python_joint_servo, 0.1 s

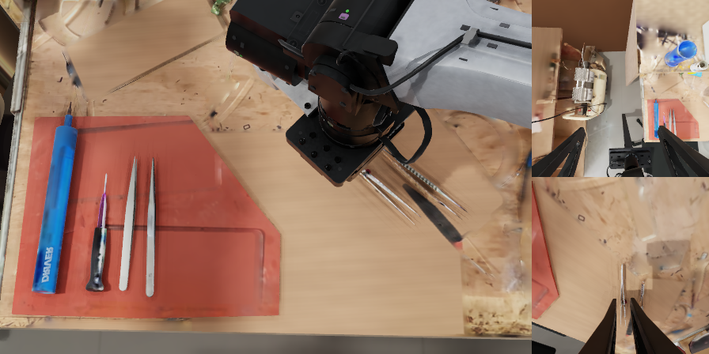R joints 58 131 108 -65 1 12, 238 -22 35, 3 1 -100, 72 -70 2, 20. L joints 12 76 97 -83 6 11, 273 442 306, 48 0 -88, -1 -100 0, 95. Camera 0 8 702, 30 7 -95, 2 -100 -7
right.servo_j([1.018, 2.280, 1.878, -1.143, 0.025, 0.216])
right.gripper.move(0.020)
left.servo_j([0.215, 1.324, 1.688, -1.450, 0.108, 0.200])
left.gripper.move(0.095)

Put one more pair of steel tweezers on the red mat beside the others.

right.servo_j([1.017, 2.296, 1.823, -1.074, 0.021, 0.203])
